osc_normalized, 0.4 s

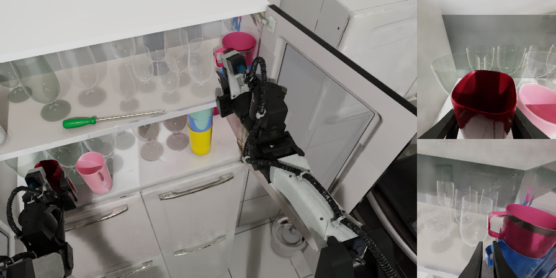R 490 -226 383, 99 12 5, 11 -98 16, 14. L 505 242 145, 100 0 -9, 0 -100 0, 62. Camera -30 -9 866, 58 -20 -79, -33 -94 0

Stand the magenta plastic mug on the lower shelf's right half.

[0.133, 0.010, 0.019, -0.002, -0.018, 0.000, 0.71, 0.093, -0.001, -0.143, 0.014, -0.006, -0.009, -0.17]
